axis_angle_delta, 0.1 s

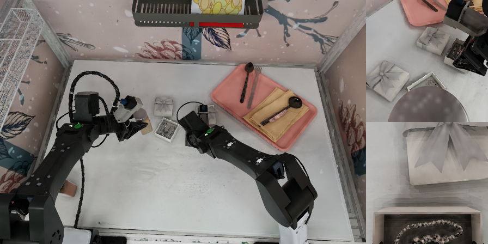R 395 -36 31, 49 -1 -87, 0 -100 1, 72. L 386 172 169, 42 -75 -51, -87 -49 2, 44. Camera 34 15 882, 44 2 -90, 3 -100 -1

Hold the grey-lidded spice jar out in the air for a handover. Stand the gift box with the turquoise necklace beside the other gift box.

right position: 0.0 0.1 -0.9; rotation: 0.62 -0.19 0.76 0.4; gripper: 7.1
left position: 0.0 0.0 0.0; gripper: 4.2
